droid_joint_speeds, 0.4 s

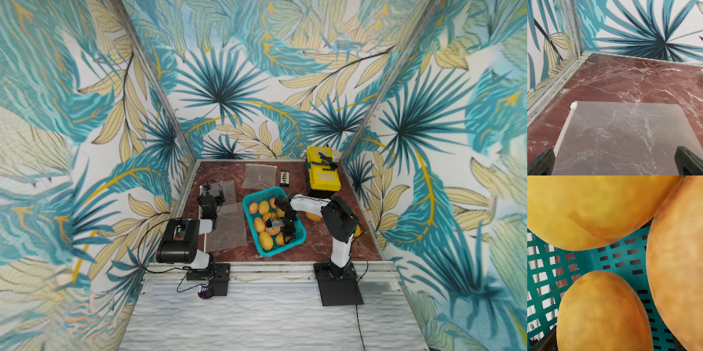R joints 40 111 69 -64 -25 -54, 159 -70 38, -48 16 -86, 88 7 -47, 84. L joints 0 86 21 48 -15 -5, 385 347 119, 92 25 -30, 26 -96 -1, 93. Camera -107 58 905, 62 -2 -78, -1 -100 2

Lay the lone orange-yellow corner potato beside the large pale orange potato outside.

[0.01, 0.02, 0.03, -0.03, 0.01, 0.00, 0.55, 0.00, 0.00, 0.00, 0.00, 0.00, 0.00, 0.00]
